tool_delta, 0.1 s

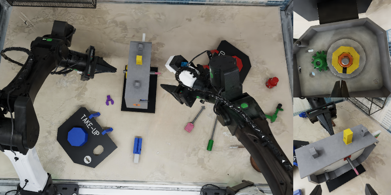R 74 749 294, -72 52 47, 53 -3 85, 57. L -105 843 361, 91 42 -7, 13 -13 98, 0. Camera 1002, 1 95 30, 100 -1 0

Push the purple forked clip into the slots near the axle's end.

R500500500500500500501 L503506495499498499500
